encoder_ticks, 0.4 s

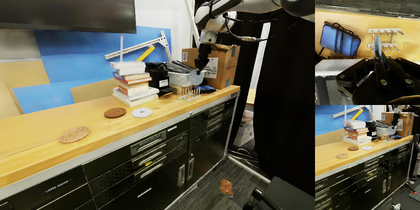R joints -38 34 16 -63 -1 104 -32, 686 -315 505, 16 9 -98, -12 99 7, 7. Camera 158 338 626, 78 -50 -38, -55 -83 -4
1618,2435,2236,1336,2033,3227,1688,7

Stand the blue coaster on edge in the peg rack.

1619,2435,2233,1324,2049,3238,1690,0
